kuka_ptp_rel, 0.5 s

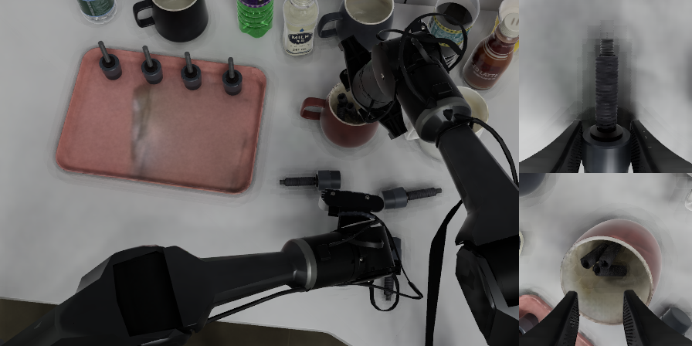R joints 21 119 -97 -2 55 76, 450 -120 123, 28 11 -95, -76 -58 -29, 29. L joints -65 138 -108 11 64 -72, 228 -120 15, 13 2 -99, 0 -100 -2, 32. Camera 21 -26 950, 34 4 -94, 12 -99 0

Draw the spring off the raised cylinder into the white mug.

R: GRIP(29.4)
L: PTP_REL {A1 -1.15, A2 -5.86, A3 6.43, A4 4.09, A5 -4.47, A6 4.08}
L: GRIP(18.4)
